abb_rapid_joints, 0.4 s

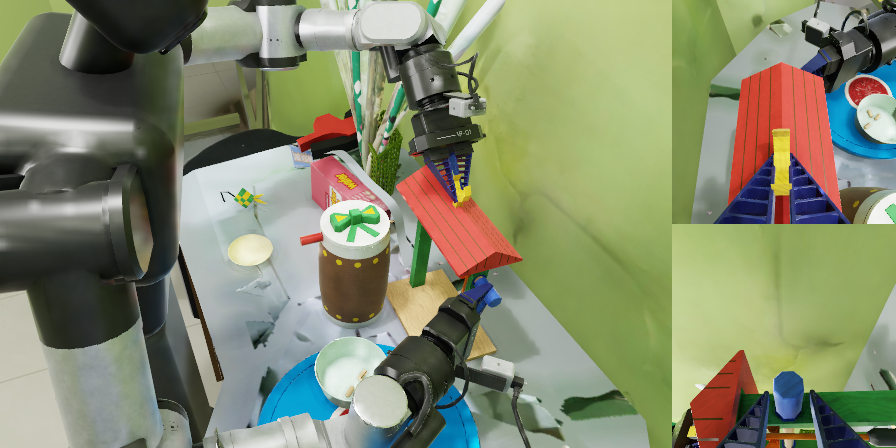R joints -9 -22 6 -91 -117 29 -97, 501 -118 212, 83 55 -1, 0 -1 -100, 35. L joints -73 49 -45 -75 -72 -66 -42, 488 10 313, 10 -76 -64, -99 -14 1, 12. Camera 169 -611 851, 14 73 -67, 98 -19 0
T_ROB_R: MoveAbsJ [-9.3,-21.6,6.4,-90.6,-117.1,29.0,-97.0], vmax, fine, tool0;
T_ROB_R: g_MoveTo 35.3;
T_ROB_L: MoveAbsJ [-72.9,49.5,-44.5,-74.8,-72.1,-65.7,-41.9], vmax, fine, tool0;
T_ROB_L: g_MoveTo 12.0;

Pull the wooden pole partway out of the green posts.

T_ROB_R: MoveAbsJ [-10.3,-20.8,6.4,-89.4,-117.3,29.2,-97.4], vmax, fine, tool0;
T_ROB_R: g_MoveTo 0.0;
T_ROB_L: g_MoveTo 0.0;
